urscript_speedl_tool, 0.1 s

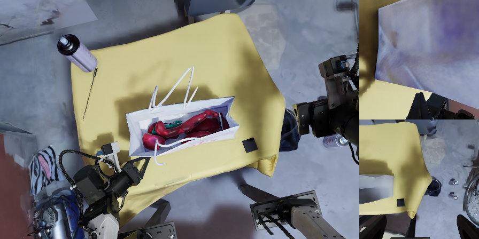R 269 608 127, -9 86 49, 97 -2 23, 94. L -149 853 11, 61 44 65, 49 -86 13, 0. Camera 928, -5 99 15, 100 5 0

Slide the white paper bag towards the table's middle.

speedl(in_tool([0.000, 0.000, 0.000, 0.00, 0.00, 0.00]), a=5) # right
rq_move(0) # right
speedl(in_tool([0.003, 0.001, 0.002, 0.00, 0.00, 0.00]), a=5) # left
rq_move(255) # left
